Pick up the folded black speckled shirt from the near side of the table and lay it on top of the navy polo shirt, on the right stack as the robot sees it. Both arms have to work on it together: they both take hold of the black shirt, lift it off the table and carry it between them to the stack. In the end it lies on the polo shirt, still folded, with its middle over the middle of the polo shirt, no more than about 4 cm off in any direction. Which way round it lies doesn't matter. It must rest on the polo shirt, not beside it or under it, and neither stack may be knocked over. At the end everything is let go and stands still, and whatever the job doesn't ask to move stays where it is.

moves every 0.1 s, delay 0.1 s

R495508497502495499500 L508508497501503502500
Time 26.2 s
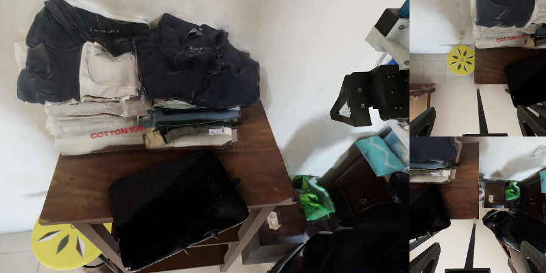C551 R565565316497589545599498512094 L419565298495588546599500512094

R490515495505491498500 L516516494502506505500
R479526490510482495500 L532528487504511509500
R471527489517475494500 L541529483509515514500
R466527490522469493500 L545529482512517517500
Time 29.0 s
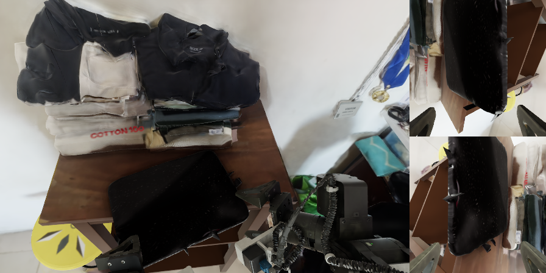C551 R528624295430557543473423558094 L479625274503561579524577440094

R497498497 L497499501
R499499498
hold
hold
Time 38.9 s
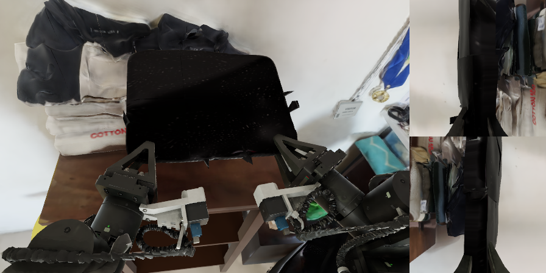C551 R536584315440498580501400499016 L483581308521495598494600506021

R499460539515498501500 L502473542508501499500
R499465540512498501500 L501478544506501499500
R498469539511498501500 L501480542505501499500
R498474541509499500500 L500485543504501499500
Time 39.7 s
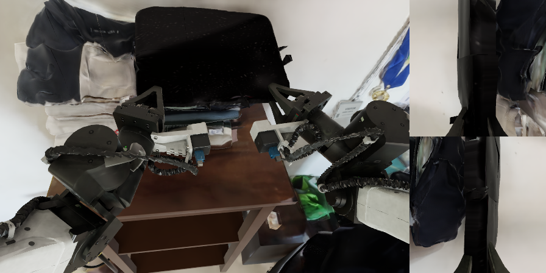C551 R536578342439494579503400494016 L484576334520492598494599510021

R493506536499499498500 L495514539494500498500
R494503525 L496512528495500499500
R495506518500499498500 L496514520495500499500
R495508513500499497500 L496516516495500499500
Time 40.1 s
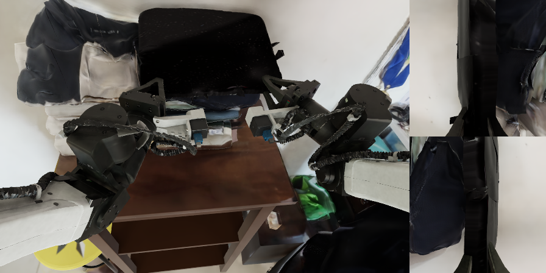C551 R535582351438497579503400498016 L483580343520496598496600505021

R495510514499499497500 L496518516495500499500
R495508513500499497500 L496517515495500499500
R495506511501499497500 L496514513496500499500
R495503509502499497500 L497511511496500500500
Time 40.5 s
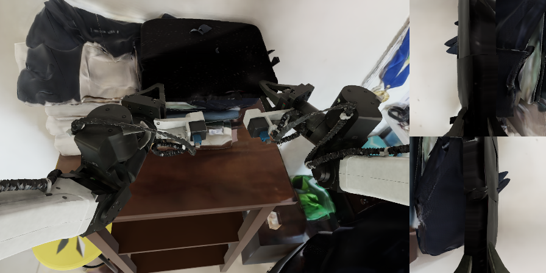C551 R535587353438501579503400504016 L483585345520500598497600500021

R495502508502499497500 L497510510497500500500
R496502508502499497500 L496510510497499500500
R495502508502499497500 L496511510497499500500
R496503507502499497500 L496511509
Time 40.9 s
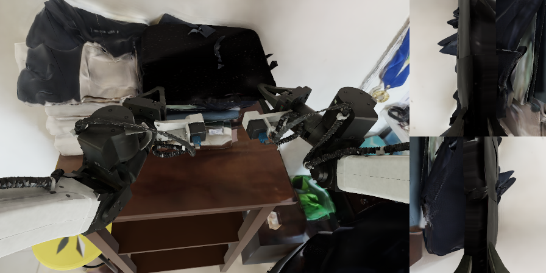C551 R535589353438503579502400505016 L483588346520503598498600498021

R495502507496499497537 L496508508492500499531
R495501507490499496537 L496507508486500498531
R496499506484499495528 L492508508479497497525
R499493504482499493507 L485510507472493497508
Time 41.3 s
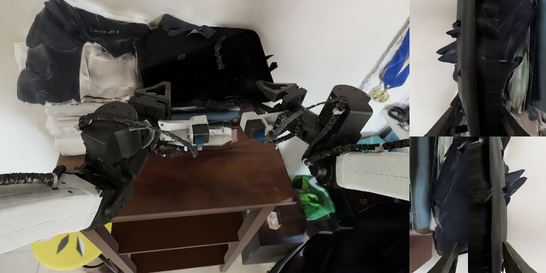C551 R534593354437512577502401516053 L486588347527506596498600494052

R500490502489499493511 L480512505476491498512
R500493501495499494508 L477518504481490499508
R500499500499500495505 L475524503485489501500
R500496502503500495500 L474522504488489501500
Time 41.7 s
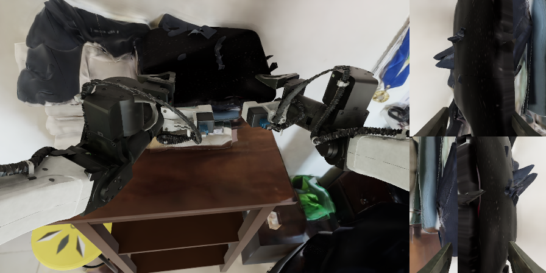C551 R534592354437525574500405532065 L489586347530518594500598481064

R500490504506500495500 L474516505491488501500
R499487505508499496500 L474512506492488501500
R499486505508499496500 L477510505493489501500
R500486504507499498500 L479506505495490501500
